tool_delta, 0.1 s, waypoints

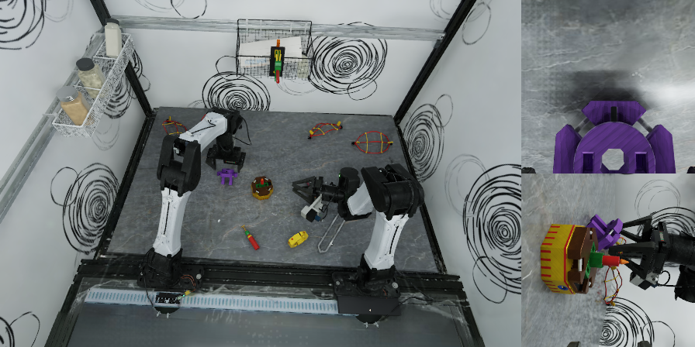R 135 845 496, -94 18 29, -17 -98 6, 35. L -117 871 595, -3 99 -12, 99 2 -11, 89. Camera 930, 1 84 55, 100 -1 0

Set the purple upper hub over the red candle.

R500501500500500500501 L495503521499499500501
